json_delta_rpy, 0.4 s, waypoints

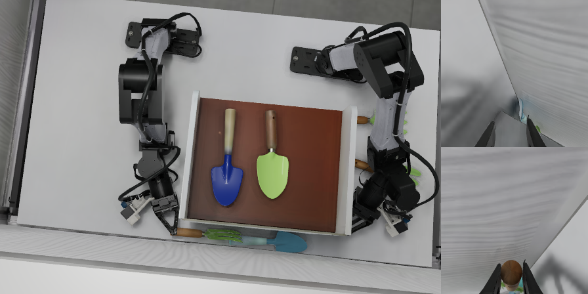R 507 -110 47, 90 42 -14, -12 -8 -99, 21. L 430 329 65, 78 -31 -54, 51 -17 84, 31. Camera 484 9 1367, -15 -2 -99, -16 99 0

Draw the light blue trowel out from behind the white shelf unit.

{"right": {"position": {"x": 1.2, "y": 21.4, "z": 3.2}, "rotation": {"roll": 0.2, "pitch": -0.2, "yaw": -2.0}, "grip": 0.00}, "left": {"rotation": {"roll": 0.2, "pitch": 0.0, "yaw": -0.1}}}
